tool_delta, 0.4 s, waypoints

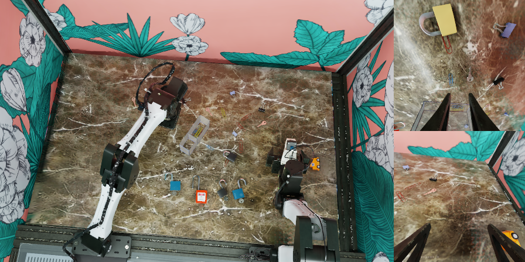R 332 1165 289, 19 52 83, 98 -11 -16, 97. L -91 1177 415, 4 99 9, 29 -10 95, 31. Camera 1226, 0 95 30, 100 0 0

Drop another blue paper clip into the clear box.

R500500500500500500500 L503493502503500499501
